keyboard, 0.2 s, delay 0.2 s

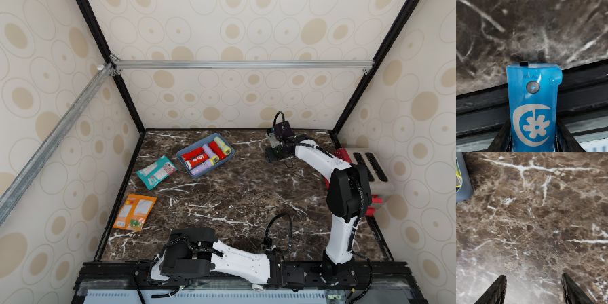R 211 758 593, -15 88 46, 95 -1 32, 57. L 123 859 125, 2 98 17, 97 2 -24, 38. Camera 879, 0 78 63, 100 -1 0

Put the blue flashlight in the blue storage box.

L> a6 r30 w13 e2 x38
